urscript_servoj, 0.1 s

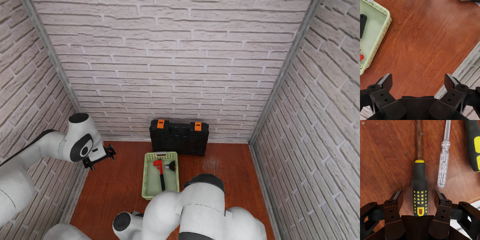R joints 29 21 4 -140 -5 161 61, 102 162 21, 0 -1 -100, -42 -91 1, 51. L joints 34 -37 28 -147 18 113 88, 370 326 314, 0 0 -100, -57 82 0, 85. Camera -121 -52 1157, 69 0 -73, 2 -100 1
servoj([0.5103, 0.3724, 0.0696, -2.4479, -0.0928, 2.8139, 1.0706]) # right
rq_move(102) # right
servoj([0.5855, -0.6471, 0.4972, -2.5730, 0.3214, 1.9689, 1.5278]) # left
rq_move(0) # left

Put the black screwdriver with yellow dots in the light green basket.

servoj([0.5089, 0.3643, 0.0707, -2.4532, -0.0924, 2.8118, 1.0688]) # right
rq_move(114) # right
